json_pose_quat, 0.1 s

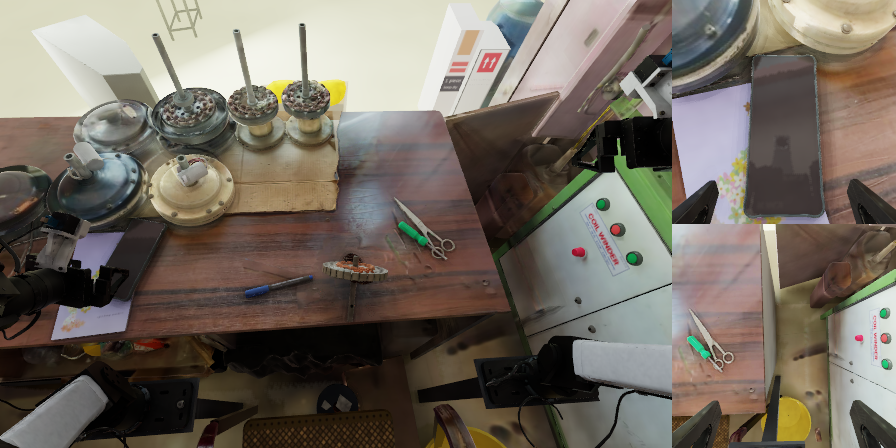R 278 -416 293, 45 -1 -89, -2 -100 0, 95. L 230 445 73, 59 -14 -80, -24 -97 0, 95. Camera -26 36 652, 50 -6 -86, -6 -100 4
{"right": {"position": [0.278, -0.416, 0.293], "rotation": [0.005, 0.973, -0.011, 0.231], "gripper": 0.095}, "left": {"position": [0.230, 0.445, 0.073], "rotation": [0.037, 0.941, -0.116, 0.316], "gripper": 0.095}}

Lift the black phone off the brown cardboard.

{"left": {"position": [0.233, 0.435, 0.049], "rotation": [0.061, 0.935, -0.122, 0.327]}}
